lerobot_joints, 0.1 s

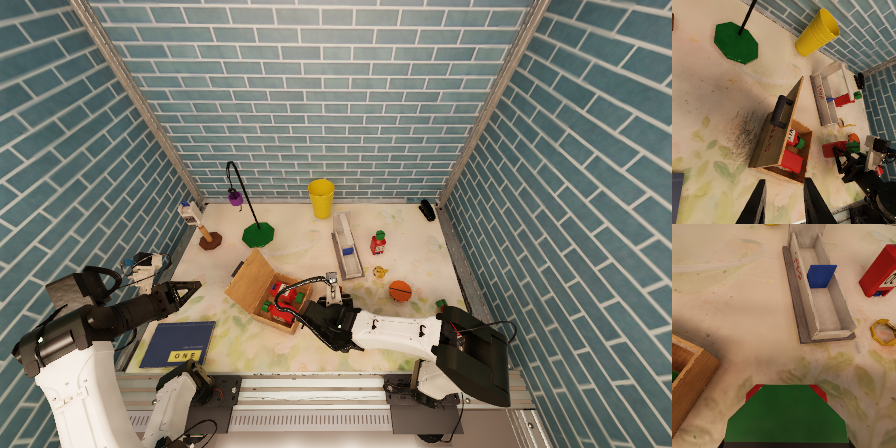R joints 67 88 45 -21 46 48, 239 -66 93, 79 -1 -62, 6 -99 10, 46. L joints 36 45 61 -78 49 9, 186 284 270, 70 -42 -57, -1 -81 58, 27. Camera -58 -60 801, 64 -1 -77, -1 -100 1
{"right_j1.pos": 66.6, "right_j2.pos": 87.6, "right_j3.pos": 44.9, "right_j4.pos": -20.8, "right_j5.pos": 46.5, "right_j6.pos": 48.3, "right_grip.pos": 48, "left_j1.pos": 36.4, "left_j2.pos": 44.8, "left_j3.pos": 61.1, "left_j4.pos": -78.1, "left_j5.pos": 49.1, "left_j6.pos": 8.9, "left_grip.pos": 28}

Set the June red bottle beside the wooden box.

{"right_j1.pos": 73.6, "right_j2.pos": 95.8, "right_j3.pos": 50.3, "right_j4.pos": -24.1, "right_j5.pos": 52.6, "right_j6.pos": 63.4, "right_grip.pos": 36, "left_j1.pos": 36.4, "left_j2.pos": 44.8, "left_j3.pos": 61.1, "left_j4.pos": -78.1, "left_j5.pos": 49.1, "left_j6.pos": 8.9, "left_grip.pos": 27}
